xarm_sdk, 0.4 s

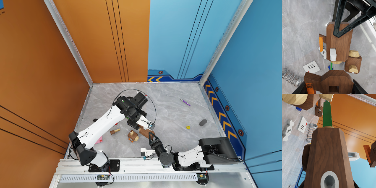R 152 -8 137, 91 40 -7, -7 32 94, 52. L 194 60 229, 6 -29 -95, -80 55 -22, 61. Camera -113 53 892, 63 0 -78, -1 -100 -2
right.set_servo_cartesian([151.8, -7.9, 136.6, 94.4, 18.7, 115.2])
right.set_gripper_position(478)
left.set_servo_cartesian([194.5, 59.6, 229.2, -167.0, -11.7, -127.3])
left.set_gripper_position(559)

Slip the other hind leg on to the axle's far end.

right.set_servo_cartesian([151.8, -8.0, 136.6, 94.4, 18.7, 115.2])
right.set_gripper_position(107)
left.set_servo_cartesian([191.1, 47.1, 215.1, -166.6, -13.7, -129.1])
left.set_gripper_position(187)
